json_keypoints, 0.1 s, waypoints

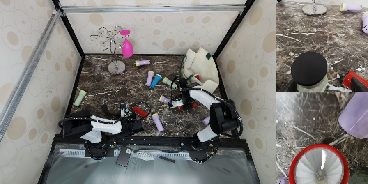R 243 -256 52, 3 -21 -98, 99 10 1, 37. L 194 148 78, 90 12 -42, 15 -99 4, 77. Camera -178 44 985, 49 3 -87, 3 -100 -2
{"right": {"points": [239.5, -230.8, 169.8, 214.9, -258.5, 52.1, 271.8, -252.7, 52.8]}, "left": {"points": [85.8, 133.5, 128.3, 201.3, 100.5, 80.0, 186.4, 196.3, 76.5]}}

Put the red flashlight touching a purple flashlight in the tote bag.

{"right": {"points": [240.4, -236.6, 250.8, 236.9, -257.8, 132.3, 256.9, -257.4, 133.3]}, "left": {"points": [65.2, 139.9, 163.0, 181.5, 112.5, 112.5, 163.2, 209.0, 113.8]}}
